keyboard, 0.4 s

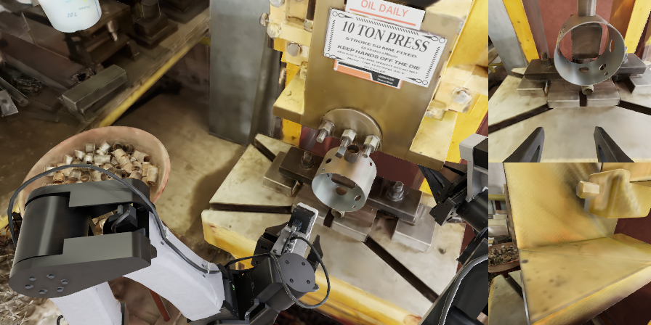R 293 522 452, -55 -1 83, 83 -8 55, 0. L 100 651 396, 44 28 85, 88 6 -47, 52. Camera 757, 0 76 66, 100 0 0

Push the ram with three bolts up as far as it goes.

R> d3 f6 w2 L> d33 f33 w5 i3 e1 l1 x2
